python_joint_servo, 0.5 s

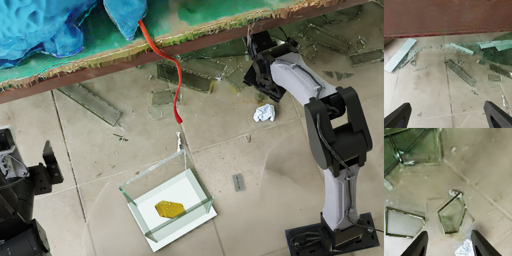R joints 11 122 82 -44 9 55, 403 -223 45, 11 -12 -99, -71 -71 1, 55. L joints 17 51 65 -49 15 9, 272 322 358, 82 -1 -57, -1 -100 1, 92. Camera 11 53 1321, 24 -5 -97, -20 -98 0
right.servo_j([0.191, 2.133, 1.430, -0.772, 0.150, 0.962])
right.gripper.move(0.055)
left.servo_j([0.301, 0.886, 1.131, -0.860, 0.268, 0.163])
left.gripper.move(0.092)

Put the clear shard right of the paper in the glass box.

right.servo_j([0.162, 2.186, 1.389, -0.676, 0.146, 0.954])
right.gripper.move(0.056)
